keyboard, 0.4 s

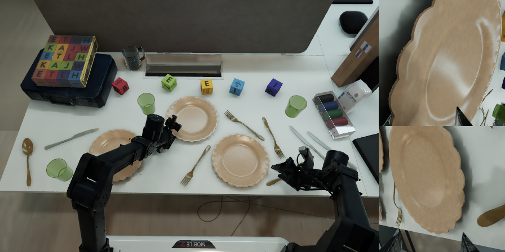R 306 867 280, -63 68 39, 58 74 -35, 50. L -57 928 475, 48 67 57, 44 -75 50, 48. Camera 958, -1 88 47, 100 1 0

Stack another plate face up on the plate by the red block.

R> x1 L> a2 r20 s4 i7 l6 x48
